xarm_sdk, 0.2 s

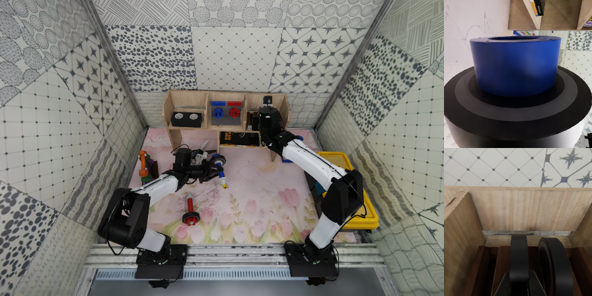R 509 -121 328, 95 -7 -31, -6 -100 2, 16. L 311 73 169, 25 -91 -34, 9 -33 94, 24. Camera -122 72 881, 62 -1 -78, 0 -100 1
right.set_servo_cartesian([508.5, -120.8, 327.6, 176.1, -72.0, 0.1])
right.set_gripper_position(148)
left.set_servo_cartesian([311.1, 72.6, 168.7, 110.0, -0.2, 15.3])
left.set_gripper_position(223)

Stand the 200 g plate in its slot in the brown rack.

right.set_servo_cartesian([500.0, -121.3, 324.8, 179.8, -73.9, -3.3])
right.set_gripper_position(0)
left.set_servo_cartesian([311.2, 72.6, 168.7, 110.1, -0.2, 15.3])
left.set_gripper_position(0)
